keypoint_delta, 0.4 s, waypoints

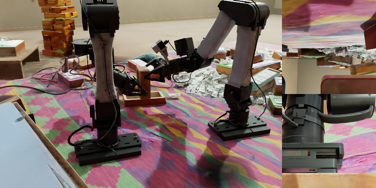R 17 309 957, -97 18 -18, -18 1 98, 81. L 7 369 919, 85 51 16, -20 2 98, 40. Camera 462, 0 38 92, 100 0 0

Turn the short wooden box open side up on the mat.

R500500501498501513502500485 L501502499507498464492500542
